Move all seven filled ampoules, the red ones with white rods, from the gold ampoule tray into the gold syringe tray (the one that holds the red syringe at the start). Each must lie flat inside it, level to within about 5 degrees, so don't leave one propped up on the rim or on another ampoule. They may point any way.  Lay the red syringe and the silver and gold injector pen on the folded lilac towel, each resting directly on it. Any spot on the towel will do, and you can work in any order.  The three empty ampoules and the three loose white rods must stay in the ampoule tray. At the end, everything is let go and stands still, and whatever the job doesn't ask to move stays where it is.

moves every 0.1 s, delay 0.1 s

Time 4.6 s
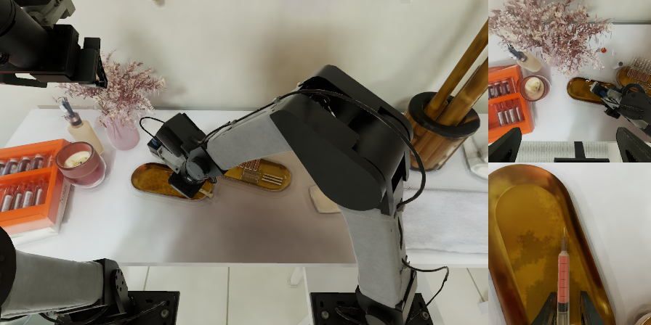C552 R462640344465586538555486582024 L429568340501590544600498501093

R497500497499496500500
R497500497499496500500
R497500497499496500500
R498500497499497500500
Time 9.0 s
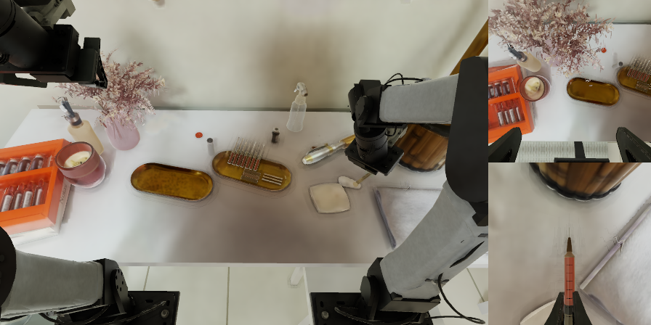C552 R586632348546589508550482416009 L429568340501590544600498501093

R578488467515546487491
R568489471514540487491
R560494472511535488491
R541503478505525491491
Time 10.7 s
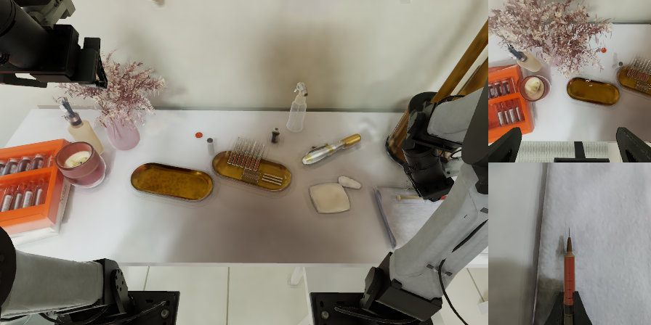C552 R614638335555582485496485401009 L429568340501590544600498501093

R503497499
R501498499
hold
hold
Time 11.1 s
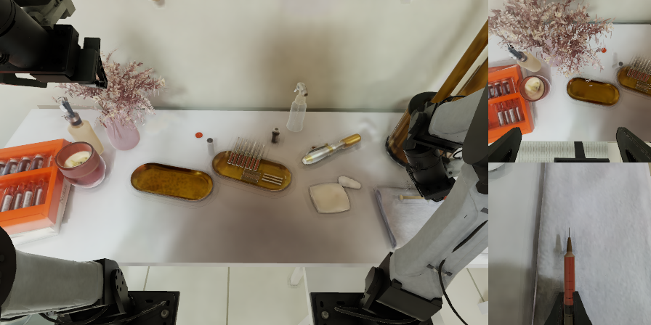C552 R616637334557581485494485401009 L429568340501590544600498501093

hold
R499499500500500500531
R499499499500500500531
R500499500500500500521
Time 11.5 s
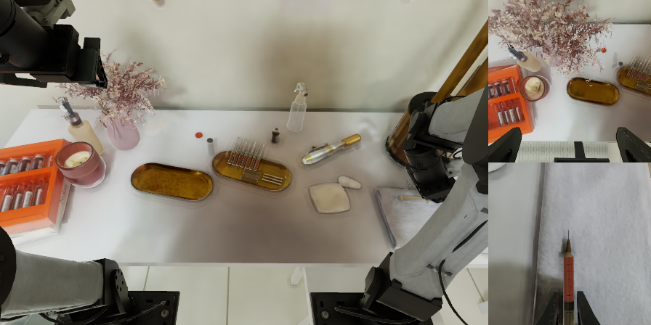C552 R616637334557581485494486401029 L429568340501590544600498501093

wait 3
R501490502503500499500
R502481505507500498500
R503471507510500496500
R503467508511500496500
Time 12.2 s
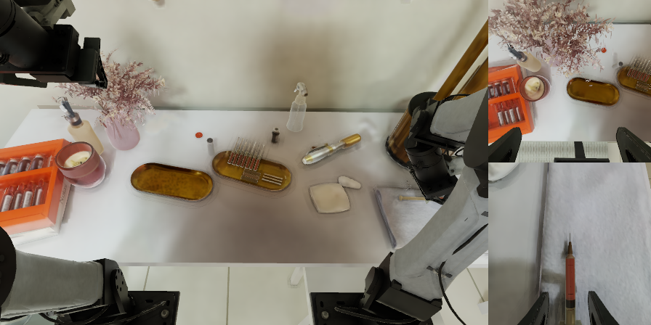C552 R616634335558580488494490401039 L429568340501590544600498501093

R489473515509495499500
R476479523507490503500
R457486537505484508500
R442488551504478512500
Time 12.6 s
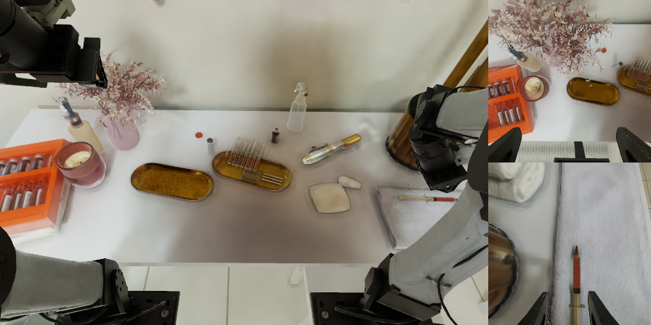C552 R611625340560580498500497400039 L429568340501590544600498501093

R436488560504477515500
R435490562504478517500
R437495564503481519500
R437499564501482521500
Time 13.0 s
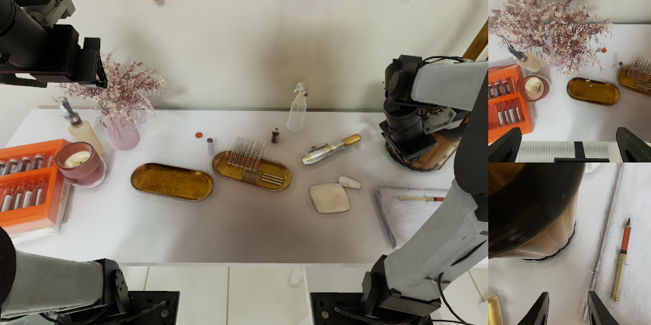C552 R593618359548587514524502403039 L429568340501590544600498501093

R436500561502483521500
R433500558503483521500
R438512540499485519500
R444524524495487517500
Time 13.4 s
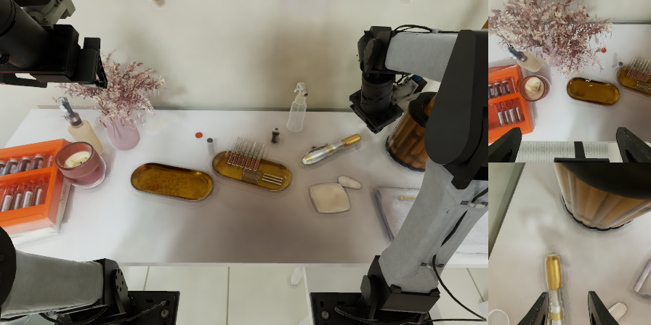C552 R576616378530593524538511408039 L429568340501590544600498501093

R460534504491492513500
R473535494490494510500
R483529495492497507500
R487526496493497505500
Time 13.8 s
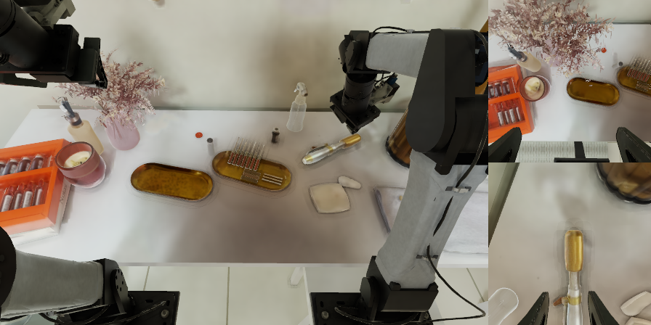C552 R568623379520596519542509410039 L429568340501590544600498501093

R489523497494498504500
R489518497495498504500
R489514498497498504500
R490513498497498503500
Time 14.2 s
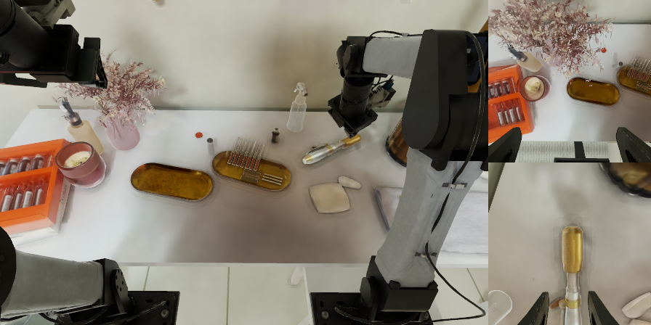C552 R568626378520597517542507410039 L429568340501590544600498501093

R490513498497498503500
R490513498497498503500
R491511498497498503500
R494508498498499502500
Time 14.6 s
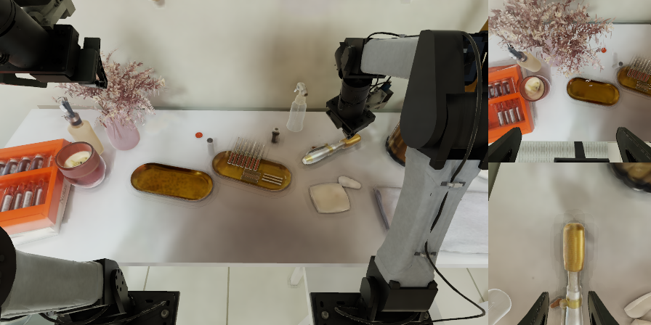C552 R566628378518597515543506410039 L429568340501590544600498501093

R497504498
R499502498
hold
hold
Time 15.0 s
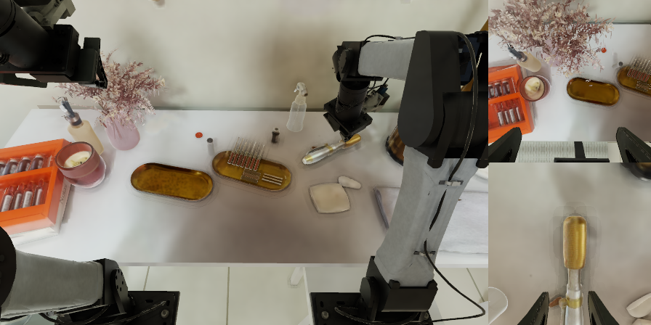C552 R565629378517598515543506410039 L429568340501590544600498501093

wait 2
R499503501500500500500
R499507501499500501500
R498513501498500502500
R498518500496500502500
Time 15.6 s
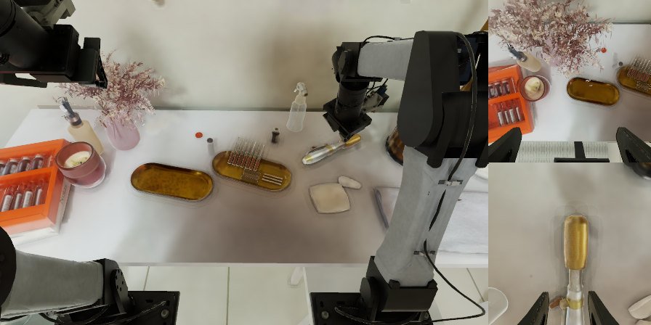C552 R565630378516598515543506410039 L429568340501590544600498501093

R498519498495500501500
R499518497495501501500
R500514498497501501500
R500511498497500500500
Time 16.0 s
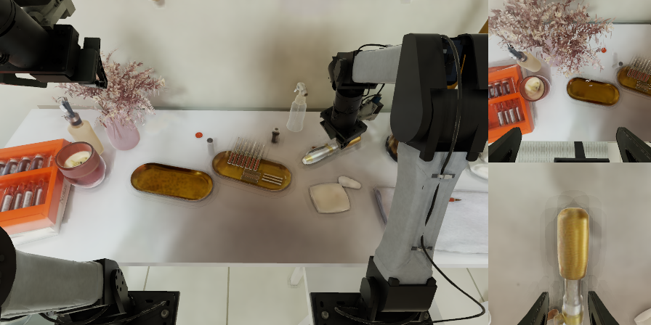C552 R565637377515598509543502410039 L429568340501590544600498501093

R500508499
R501508498
R501505499
R501503499
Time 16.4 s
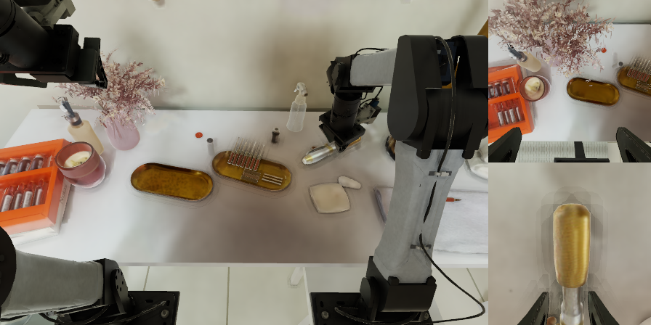C552 R564639377515599508543501410039 L429568340501590544600498501093

R501502499
hold
R501502499
hold
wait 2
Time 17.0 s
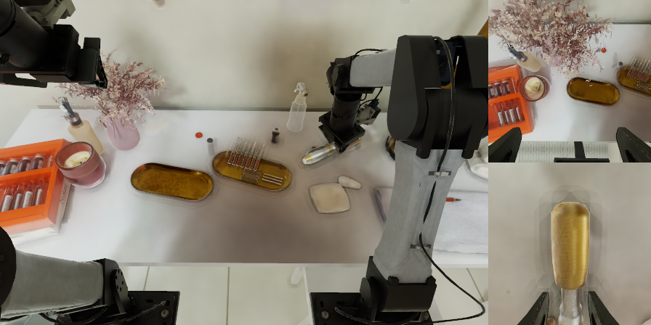C552 R564640377515599507543500410039 L429568340501590544600498501093

hold
hold
R500500500499500500460
R500500500499500500460
R500499501500500500480
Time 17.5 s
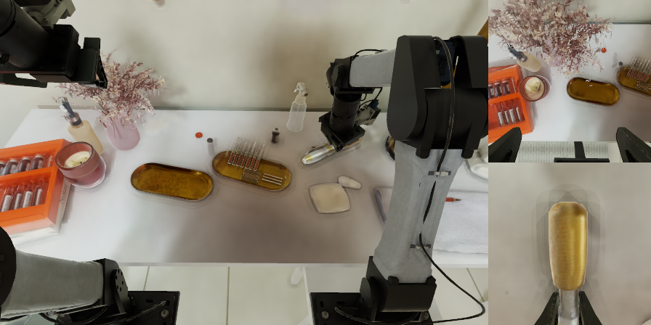C552 R564640377515599507543500410020 L429568340501590544600498501093

R500499501500500500480
R500499501500500500480
R500489504502500500490
R500479507505500500490
R500467511509500500490
R500456514513500501490
R508448501513502501490
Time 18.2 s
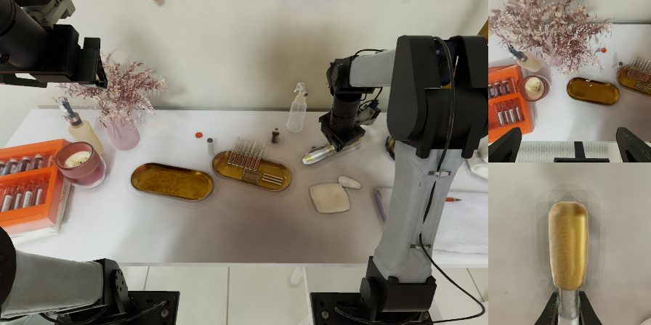C552 R564639376515599507543500410020 L429568340501590544600498501093

R515441487511503500490
R527448462506506500490
R538459446502508500490
R547472437499510501490
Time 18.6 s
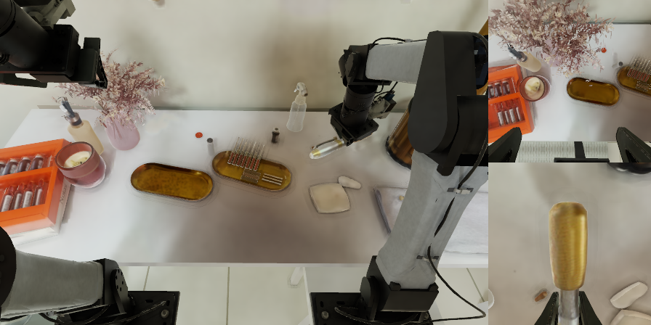C552 R569628369515598510539504408020 L429568340501590544600498501093

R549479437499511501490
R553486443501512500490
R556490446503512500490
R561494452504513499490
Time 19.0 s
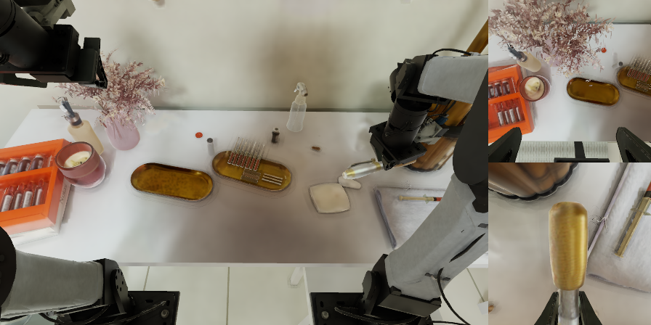C552 R589626344515599501521497402020 L429568340501590544600498501093

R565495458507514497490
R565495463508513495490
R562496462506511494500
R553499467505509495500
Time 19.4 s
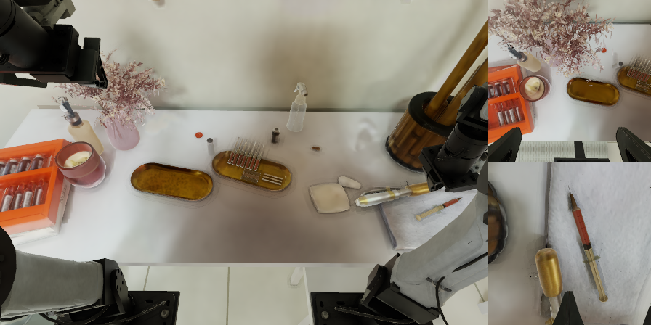C552 R612627330519598502500502400000 L429568340501590544600498501093

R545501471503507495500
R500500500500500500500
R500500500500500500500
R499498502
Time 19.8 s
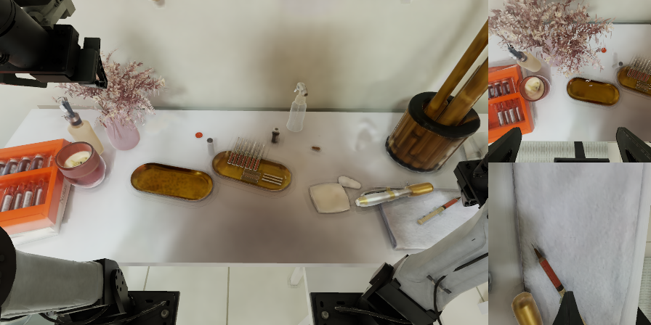C552 R619628326520598502497503400000 L429568340501590544600498501093

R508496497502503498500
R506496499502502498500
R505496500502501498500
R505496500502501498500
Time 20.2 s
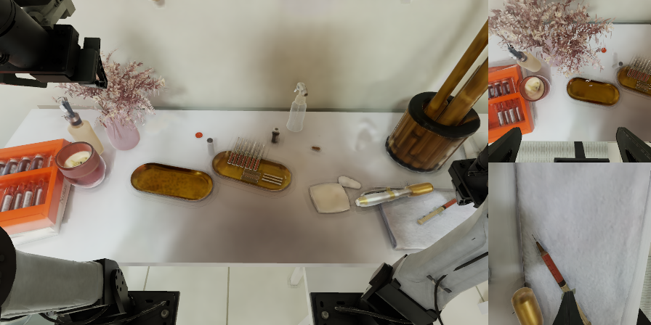C552 R620628325521598502495503400000 L429568340501590544600498501093

R495494505502499498540
R484493510502497497540
R466490517504493496523
R451487523506490495500
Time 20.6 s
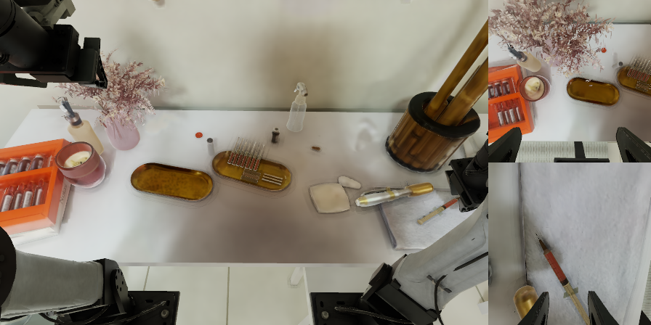C552 R616628328521598503500503400039 L429568340501590544600498501093

R449481524508490494500
R453480522510492494500
R464486515508495496500
R472493510505497498500
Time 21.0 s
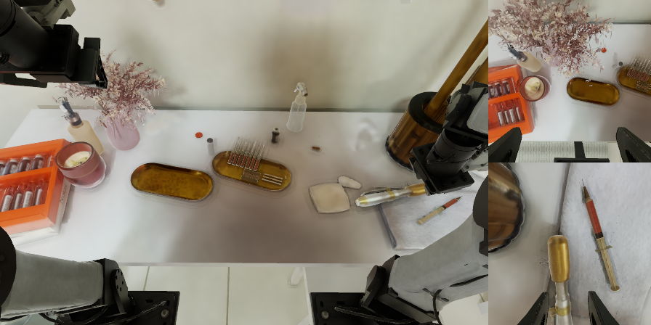C552 R600624335523596513513510401039 L429568340501590544600498501093

R486501505
R494504503500501499500
R499503500
R499502500
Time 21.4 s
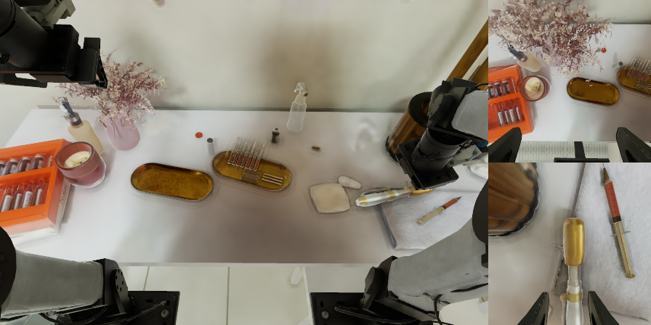C552 R596624338523596515516511402039 L429568340501590544600498501093

hold
hold
hold
R502503502500500497500
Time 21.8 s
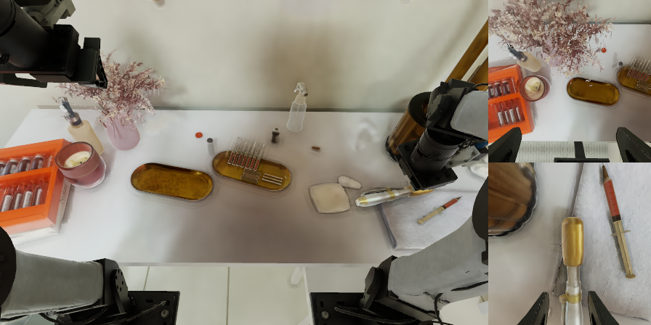C552 R595625338523596514515511402039 L429568340501590544600498501093

R506507503499500496500
R508514501496500496500
R508519499493500497500
R505520496493499498500
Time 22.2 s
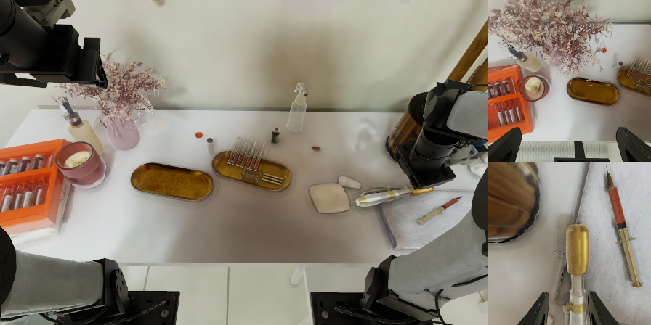C552 R597627339526595514515510402039 L429568340501590544600498501093

R502519495493499499500
R500515494494499500500
R499514493494499501500
R499511495495498501500
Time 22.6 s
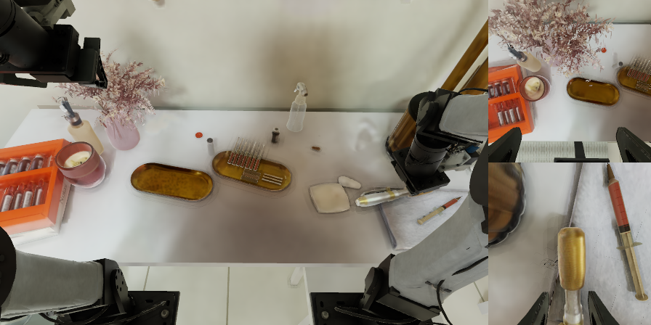C552 R598633339526596507515503401039 L429568340501590544600498501093

R499509495496498501500
R499506496497499500500
R500503497
R500502497
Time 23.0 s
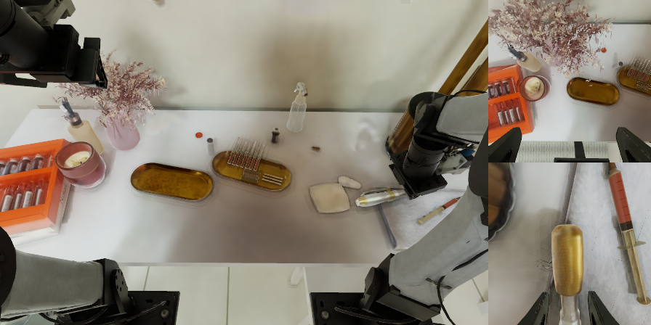C552 R598635338525597504515501401039 L429568340501590544600498501093

R500501498
R499501498
R499501498
R499501498
R499502498
R499502498
